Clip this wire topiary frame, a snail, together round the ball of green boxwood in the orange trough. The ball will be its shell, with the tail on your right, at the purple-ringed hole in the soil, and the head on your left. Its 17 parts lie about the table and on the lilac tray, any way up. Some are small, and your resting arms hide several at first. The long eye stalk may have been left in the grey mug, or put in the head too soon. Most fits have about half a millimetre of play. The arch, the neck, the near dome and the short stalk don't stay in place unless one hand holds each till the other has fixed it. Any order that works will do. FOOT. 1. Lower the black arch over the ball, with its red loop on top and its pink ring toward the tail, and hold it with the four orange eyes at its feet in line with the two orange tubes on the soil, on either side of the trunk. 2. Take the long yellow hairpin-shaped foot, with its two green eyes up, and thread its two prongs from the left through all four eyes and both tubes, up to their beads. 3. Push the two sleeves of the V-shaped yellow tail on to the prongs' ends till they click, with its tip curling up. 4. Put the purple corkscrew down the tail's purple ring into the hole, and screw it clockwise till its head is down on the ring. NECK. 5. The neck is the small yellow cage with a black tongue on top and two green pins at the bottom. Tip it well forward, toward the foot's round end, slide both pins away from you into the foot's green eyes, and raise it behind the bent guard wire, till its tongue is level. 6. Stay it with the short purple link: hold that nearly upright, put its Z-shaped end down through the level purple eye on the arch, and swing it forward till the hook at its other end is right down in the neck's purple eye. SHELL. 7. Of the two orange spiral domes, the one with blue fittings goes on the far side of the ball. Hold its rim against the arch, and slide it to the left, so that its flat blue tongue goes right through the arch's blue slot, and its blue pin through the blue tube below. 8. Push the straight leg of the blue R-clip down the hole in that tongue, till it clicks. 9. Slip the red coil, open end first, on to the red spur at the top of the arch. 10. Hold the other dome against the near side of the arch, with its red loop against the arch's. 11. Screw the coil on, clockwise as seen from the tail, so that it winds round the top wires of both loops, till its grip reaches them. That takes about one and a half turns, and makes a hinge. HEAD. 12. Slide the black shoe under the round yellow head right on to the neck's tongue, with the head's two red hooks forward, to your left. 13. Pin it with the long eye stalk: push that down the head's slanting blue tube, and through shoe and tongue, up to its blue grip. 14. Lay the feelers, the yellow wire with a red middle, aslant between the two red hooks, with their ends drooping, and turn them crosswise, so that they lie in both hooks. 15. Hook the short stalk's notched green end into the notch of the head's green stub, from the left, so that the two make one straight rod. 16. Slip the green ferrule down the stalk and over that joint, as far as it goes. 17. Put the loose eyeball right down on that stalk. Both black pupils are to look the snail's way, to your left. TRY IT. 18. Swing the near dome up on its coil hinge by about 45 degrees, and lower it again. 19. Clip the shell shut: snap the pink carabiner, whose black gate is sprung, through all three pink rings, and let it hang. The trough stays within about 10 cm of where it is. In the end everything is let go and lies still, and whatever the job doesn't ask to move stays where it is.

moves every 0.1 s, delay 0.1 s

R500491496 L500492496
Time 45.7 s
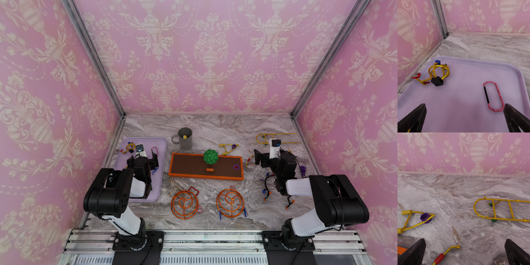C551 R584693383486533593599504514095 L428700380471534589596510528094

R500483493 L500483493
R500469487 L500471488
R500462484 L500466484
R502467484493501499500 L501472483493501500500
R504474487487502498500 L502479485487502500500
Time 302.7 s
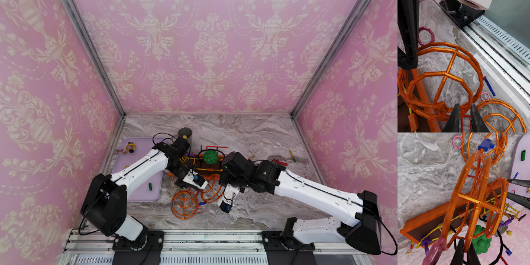C551 R524676333460585533414452520005 L502680327567567467444517419014

R499498501 L491496495498502501500
R499498501 L495501493497502501500
L497502495
L498502497
L499502498
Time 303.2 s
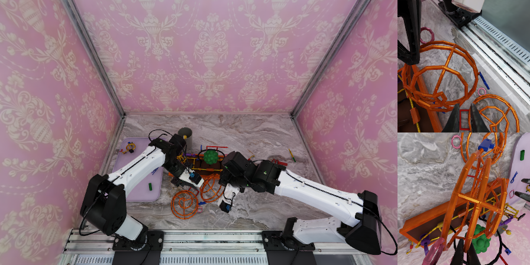C551 R524676333459585533415452520005 L500678327566567466442516420014

L499501499
hold
hold
hold
hold
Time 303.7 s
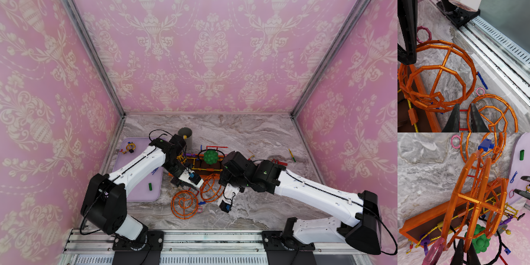C551 R524676333459585533415452520005 L499679327565567465442515420014

hold
L495502509494492502500
L489504518489484505500
L482506528481474507500
L480506533477469509500
R496488506495500506495 L477506533474466509500
R492476512490501511495 L475506532472465508500
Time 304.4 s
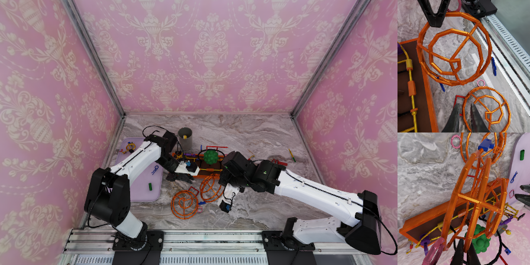C551 R524676333459585533415452520005 L493682337568567471464497407014

R488454521484501520495 L473506530471464507495
R486441524480500526495 L472506529470464507495
R490433522478497530495 L472507527470465505500
R494431518478494532495 L471508527469465504500
R496445526478493531495 L474513528468466501500
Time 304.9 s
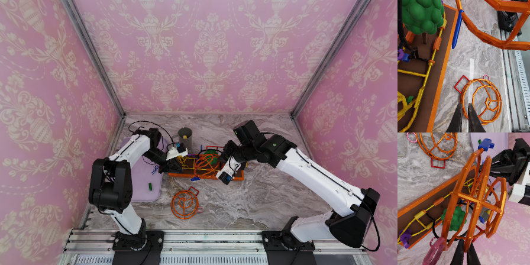C551 R521654349439575526433434535005 L480686350573565481510462408008

R496457536478492530495 L478517530467466498500
R500477549480493528495 L483522532467467495500
R505489555482494526495 L485526535467467494500
R515495555485494526495 L485528537468468492500
R521494555489495527495 L483530538469468491500
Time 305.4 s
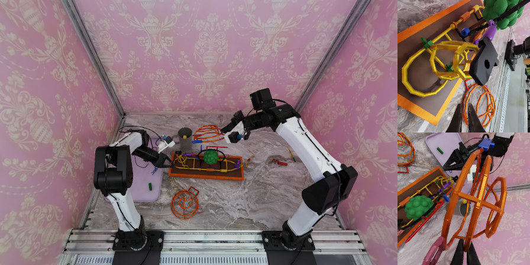C551 R524642372420558516456425550005 L471694360580558487540431439008

R518516540482496522495 L484527533473472491500
R511538526474497516495 L486523528476476492500
R501559508466497510495 L493512519485484494500
R496570496460497507495 L498503512492491496500
R498574487456500504495 L501498506497496498500
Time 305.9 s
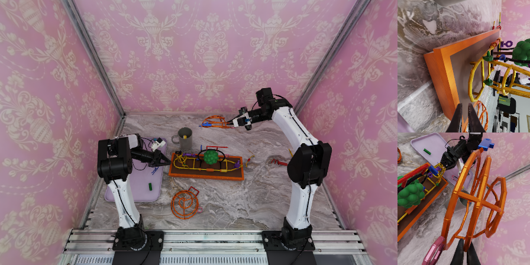C551 R533658393411545506473436572005 L464706371588548497547413484008

R500577482453501503495 L502498505
R502570472455502502495 L501499504
R504562466459503502495 L501500503
R505538456471502503495 L501501502
R504517454482502505495
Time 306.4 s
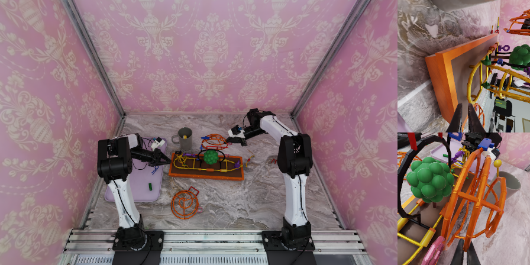C551 R534688387413546486473478594005 L464705372588547499546412487008

R502501458491501506495
R499485464498501506495
R497487470495500504495
R496492475492499503495
R495495478489499503495
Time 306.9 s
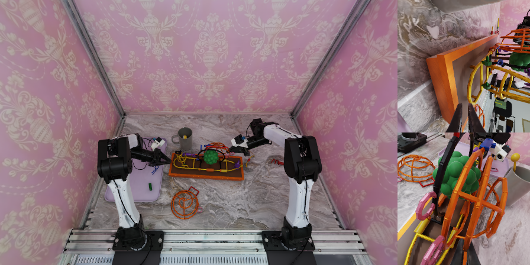C551 R537692378411544487476480595005 L464706373589546499546412487008

R495496479489499503495
R495496479489499503495
R495496479490499503495
R495496480490499502495
R496498482490499501495
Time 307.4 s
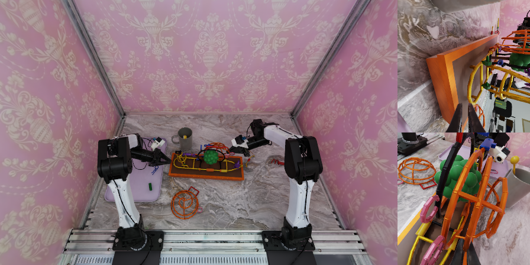C551 R536691377410542486477481595005 L464706373589546499546412487008

R497499488493499500495
R502498499
R503497502
R503497502
R503497502
R503497502
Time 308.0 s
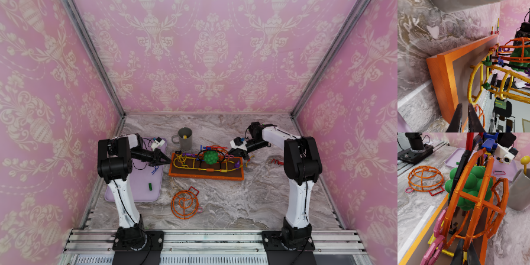C551 R535691373411541482475489596005 L464706373589546499546412487008

R502497502
R501497501
R500497501
R500497501
R500498501
hold
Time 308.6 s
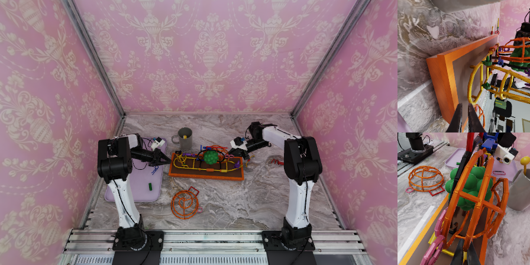C551 R535691373411541482475489596005 L464706373589546499546412487008

hold
hold
R500499501500499501495 L503500500
R499498502500498501495 L506500499
R499499502500497501495 L508500500
R499503503499497501495 L511500499
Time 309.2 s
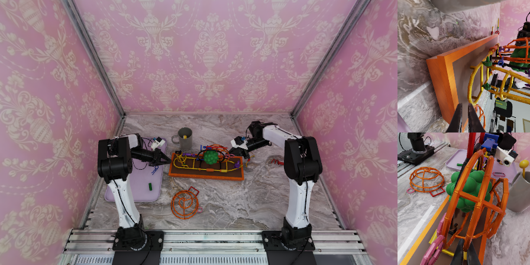C551 R535689373411541481474487596005 L464706373588547499546412486008

R499507504498497500495 L511500499
R499508503498497500495 L509498500
R499508502 L505496501
R499508501 L503494501
R500508501 L503494501
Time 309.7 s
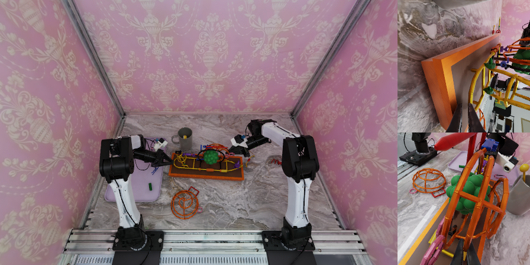C551 R535688373411540478471488595005 L467707372588547498546412488008

R500508501 L503494501
R500508501 L503494501
R500508501 L503494501
R500506502 L503495501
R500505502 L502495500
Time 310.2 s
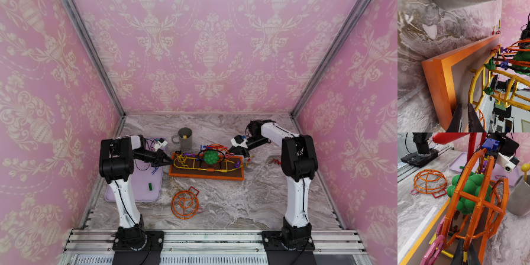C551 R534689373411539477471489595005 L467707373588547499546412488008

R500505502 L501497500
R501504502 L499499499
R501504502 L498500499
R501504502 L498500499
R500503502 L498500500
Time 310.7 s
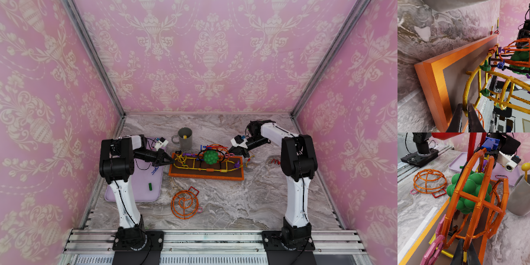C551 R534689373411539477471489595005 L468706373589546499546412486008

R500502502
R500501502
hold
hold
hold
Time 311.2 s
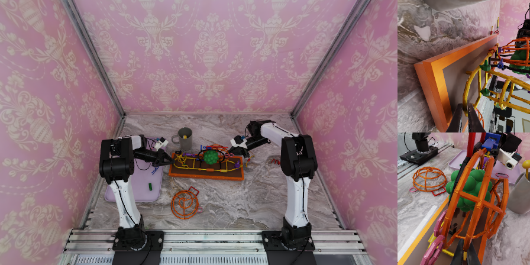C551 R535690373411540477470489595005 L468706372589546499546412487008

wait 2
R498499500
R495498500
R494499500
R492498500
R491498500
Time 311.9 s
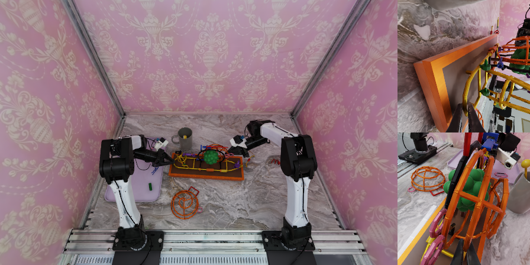C551 R534690374411541478471489595005 L468706372589546498546412487008

R491498500
R493498500
R494498500
R495498500
R495498500
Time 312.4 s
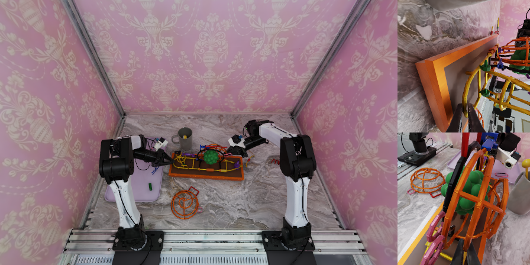C551 R533690374411541477471491595005 L468706372589546499546412487008

R495498500
R496498500
R496498500
R497498500
R498498500
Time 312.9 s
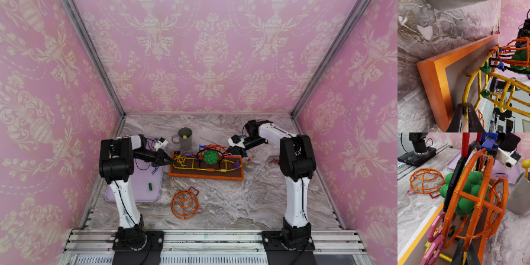C551 R532690374411540477471491595005 L468706373588547499546412487008

R498497499
R498497499
R499497499
R500498499
R501498499 L502499499
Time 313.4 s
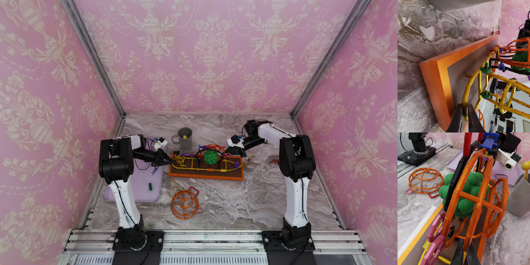C551 R531691374411540477471489595005 L467706373588547499547413487008

R501498499 L502499499
R502498499 L502499500
R503498499 L502498500
R502498499 L502499499
R502498499 L502499500501501499492
R502498499 L502499499501501499492
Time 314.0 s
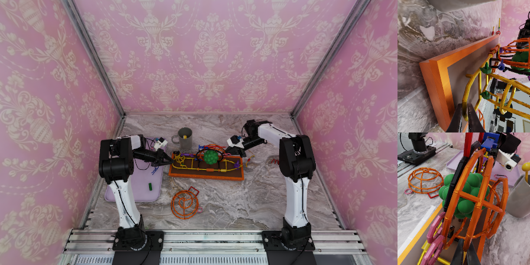C551 R531690374411540478471488595005 L467706373588547499547413487007

R502499499 L502498500501501498495
R502499499 L502498500501501498495
R502499500 L502498500500501498495
L501498499
L502499499
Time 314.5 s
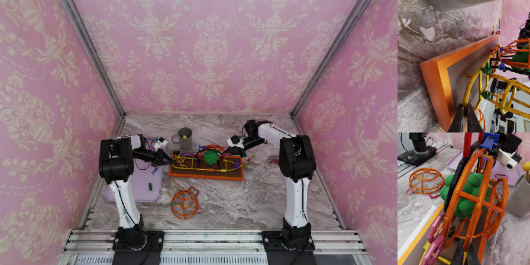C551 R531690374411540477471489595005 L467706373588548499547413486006

hold
hold
hold
hold
hold
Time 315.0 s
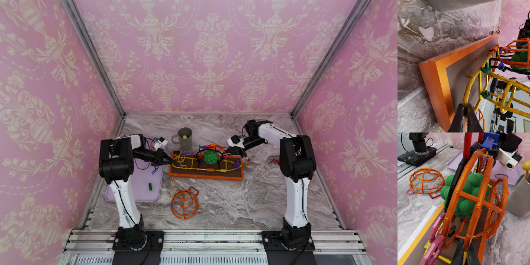C551 R531690374411540477471489595005 L467706373588547499547413486006

hold
R499499501
hold
R499499500
hold
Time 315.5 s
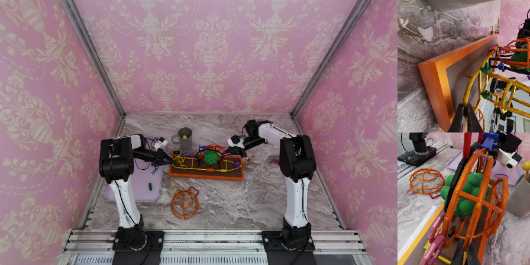C551 R531690374411540477471489595005 L467706373589546498546412486006

R500498500500500501495
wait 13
R498500500
R497500500 L501501500
R497500500
R496500501 L502501500
R495500501 L503500500
R494500501 L504500500
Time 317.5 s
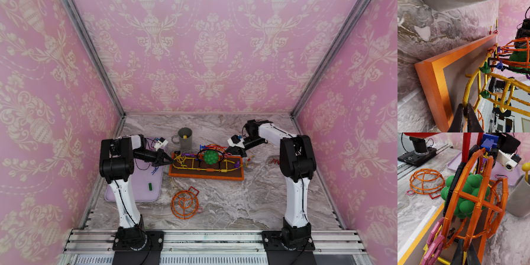C551 R531690374411540477471489595005 L468706373589545498545412486006

R494500500 L504500500
R493500500 L503500500
R495500500 L500500501501499503495
R496500500 L499500501501499503495
R497499500 L500500501501499503495
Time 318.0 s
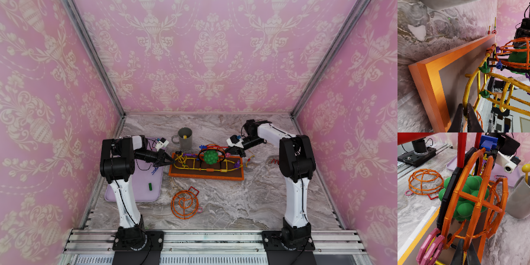C551 R530690374411540477470488595005 L469706372590544498543411487006

R497499500 L500499501500500504495
R498499500 L500499501500500504495
L500499501501500504495
L500499501501500504495
L500499501501500504495
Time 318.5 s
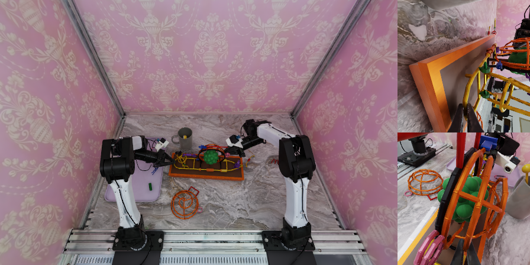C551 R530690374411540477471489595005 L469706372590543499543411487006

L500499501501500504495
L499499501501500504495
L500499501501501504495
L500499501501501503495
L500499501501501503495
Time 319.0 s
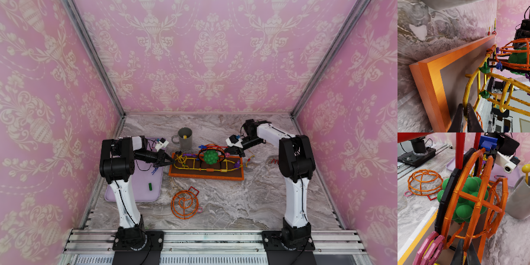C551 R529690374411540477471489595005 L469706372590544499543411487006

R499500500 L500499501501501504495
L500499501501501503495
R498500500 L499499501501501503495
R498500500 L499500501501501503495
R498500500 L500500501501501503495
R498500500 L499500501501501503495
R498500500 L499500501501501503495
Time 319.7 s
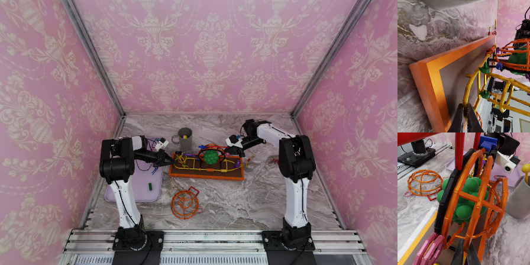C551 R529690374411540477471489595005 L469706372590544499544411488006

R498500501
hold
hold
hold
hold
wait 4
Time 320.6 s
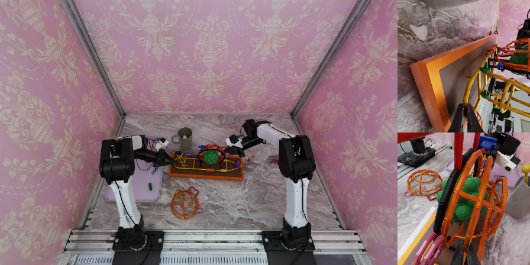C551 R529690374411540478471489595005 L469706372589546499545412487006

hold
hold
R499500500500500501514 L500500501501500500514
R499500500500500501512 L500500501501500500510
R512496504500500500510 L485495501499499501507
R531497508501501497500 L466491503497497503500
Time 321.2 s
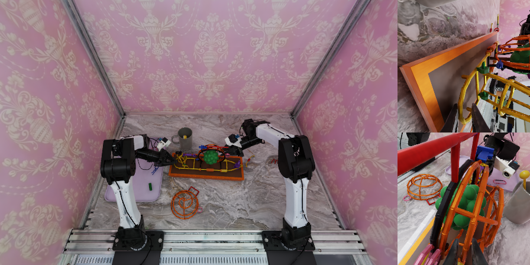C551 R527688374410537477471488595016 L471705372588547497546413484016

R550503513499503491500 L463494502494497513509
R563515513495505486500 L466501500491498522509
R575534510490508476500 L469511496489497535512
R583547507487509468500 L466515498489493544508
R591552502485510464506 L461519499489488549507
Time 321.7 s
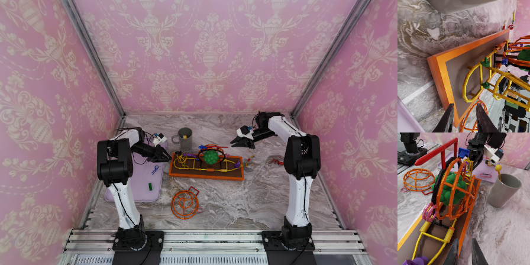C551 R541682382410540486478485596016 L464702374579561495559421483028

R596552500484511462506 L455523501490483552500
R599550493481512462506 L451526501492478552515
R600547487479512462500 L449527500494475551514
R600544480477512464500 L449522500498473546508
R601543474476512465500 L450517501502473542500
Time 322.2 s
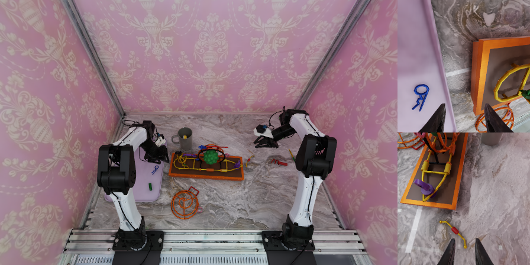C551 R577692388430571498498500600024 L455705371530595495595469495048

R597547469475511469508 L458512504503477530500
R592551467476510472508 L467509506503482520500
R577549467477507477505 L474509507503487512500
R563544467479505481500 L478509506502489509500
R542532473484501486500 L481509504501491507500
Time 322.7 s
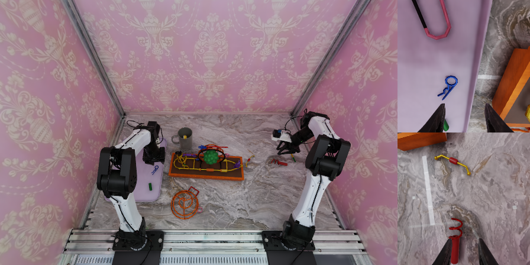C551 R607703384451587495519516597032 L449707371506600499600495508048

R527523477487499490500 L483508504501492506500
R518518481490497492500 L487508502500494504500
R516517482490497494500 L490507501500495503500
R515516482491497494500 L493505501499497501500
R514516482491497495500 L497504500
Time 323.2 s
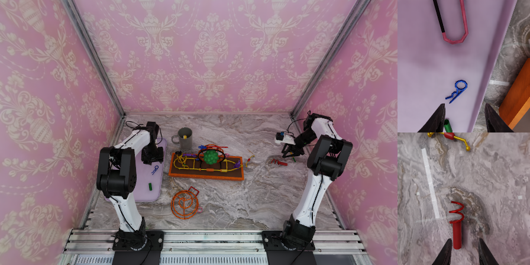C551 R613706382457590492523519595032 L445708372500600501599500514048

R511515483491497496500 L500504500
R509512485493497497500 L501504499
R506507488495498498500 L501503500
R503502492497498499500
R500499496
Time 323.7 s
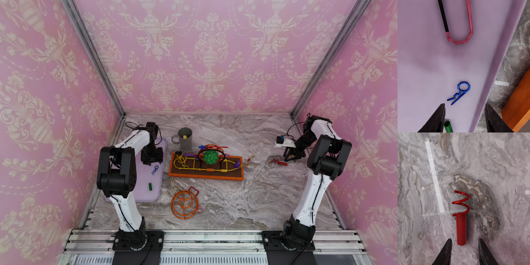C551 R616710379461591485522525594032 L444709371500600500599500515048

R499498498
L501498501
L501498501
hold
hold
hold
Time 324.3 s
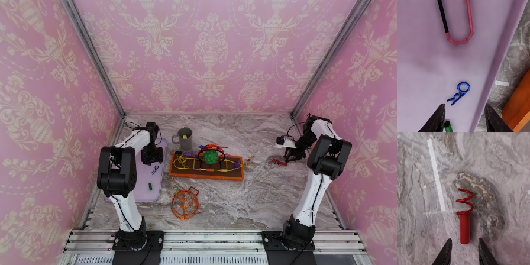C551 R616710378461591483521526594032 L444709372500600500599500515048

hold
hold
hold
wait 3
R495506500500500500495 L499509500501500500495
R491512499500500501495 L498515500501500500495
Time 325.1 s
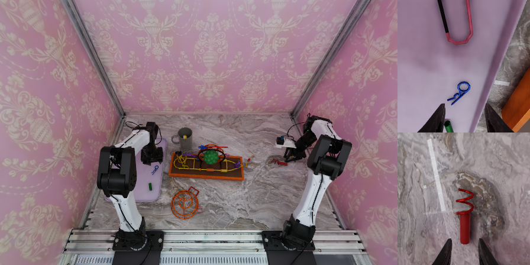C551 R616710377461591483521527594032 L444709372500600500599500515047

R490515500 L498521499
R492513505 L498522498
R494507509504500499500 L499516499
R496505509504501498500 L499513500
R497505508504501499500 L500512500
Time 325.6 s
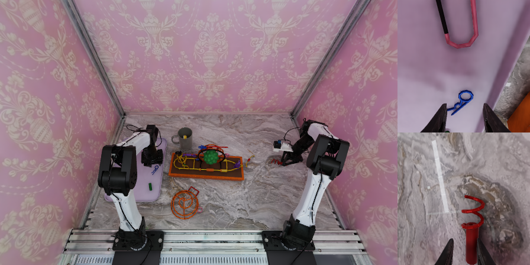C551 R613715375459589480519530593028 L444713372500600500599500515044

R497506506503501499500 L500514498
R496505507504501499500 L500516498
R496506507504501499500 L499516497
R496505507503501499500 L499514498
R498501508504501498500 L500510498
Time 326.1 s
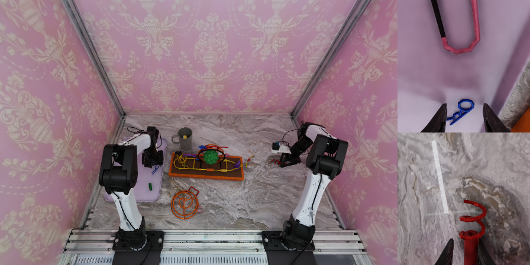C551 R612718374459589480519530593028 L443717372500600501599500515044

R498501508504501498500 L500507498
R498501508504500498500 L500506497
R498501508503500499500 L500506496
R498501508503500499500 L500506496
R499501508503500499500 L500504497
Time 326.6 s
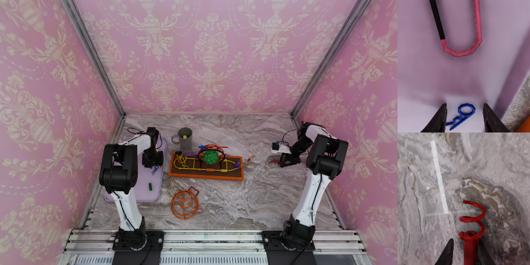C551 R612718374459589481520529593028 L443718372500600501599500515044

R499501507503500499500 L500502499
R500501506
R501501505
R501501503 L500502498
R501501503 L500502498
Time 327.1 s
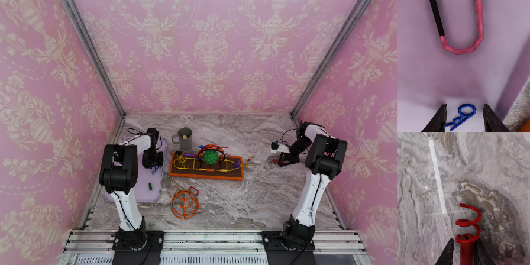C551 R611718375460590482520528594028 L443719372500600501599500515044

R501501502 L500502498
R502501501 L500502498
L500501498
L500501498
L500502498
R501501500500500499472 L500502498500500500460
R501501500500500499472 L500502498500500500460
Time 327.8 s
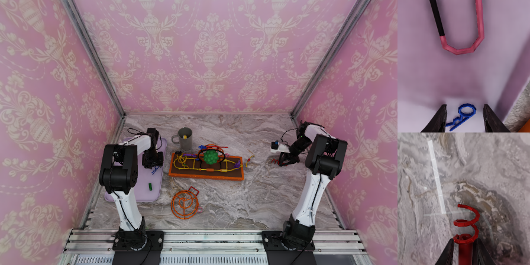C551 R611718376460590483520526594021 L443719372500600501599500515033

R500489496498500500486 L501493497499500500479
R499479494497500501486 L501483496498500500482
R499472494497500501486 L501475497498500500482
R499465494497500501490 L502468498499500500482
R498469491496500501490 L502469503
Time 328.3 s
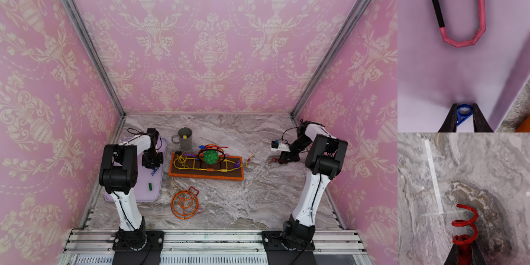C551 R612717378461591485521524595015 L443718370500600499599500515020

R497475489496500501490 L502474504
R497481488496500501490 L502479504
R497484489496500501490 L502482505
R497485489496500501490 L502482506503500500490
R497485489496500501490 L502482507504500500490
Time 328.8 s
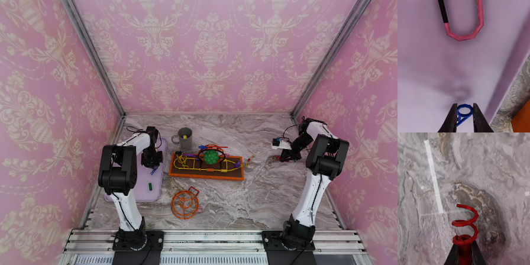C551 R612713378461591485521524595015 L443715369500600497599500515020

R498487491496500501490 L501484506504500500490
R499490493497500501490 L501490503
R500495496 L500496501
R500499497
hold
